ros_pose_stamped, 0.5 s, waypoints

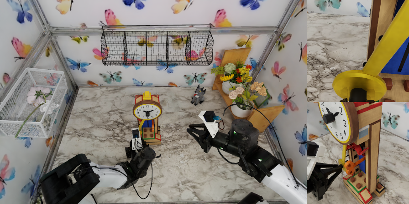R 244 -81 283, 57 77 -27, 79 -61 -7, 18. L 306 136 115, 96 12 -25, 13 -99 2, 17. Camera -120 62 867, 65 0 -76, -1 -100 0
right_pose: {position: {x: 0.2445, y: -0.0807, z: 0.2827}, orientation: {x: -0.723, y: -0.334, z: -0.531, w: 0.291}}
right_gripper: {position: 0.0182}
left_pose: {position: {x: 0.3062, y: 0.1361, z: 0.1155}, orientation: {x: -0.788, y: -0.056, z: -0.613, w: 0.031}}
left_gripper: {position: 0.0171}

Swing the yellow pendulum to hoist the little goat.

right_pose: {position: {x: 0.2425, y: -0.0788, z: 0.2828}, orientation: {x: -0.728, y: -0.316, z: -0.528, w: 0.302}}
right_gripper: {position: 0.0179}
left_pose: {position: {x: 0.3061, y: 0.1362, z: 0.1152}, orientation: {x: -0.788, y: -0.055, z: -0.612, w: 0.031}}
left_gripper: {position: 0.0168}
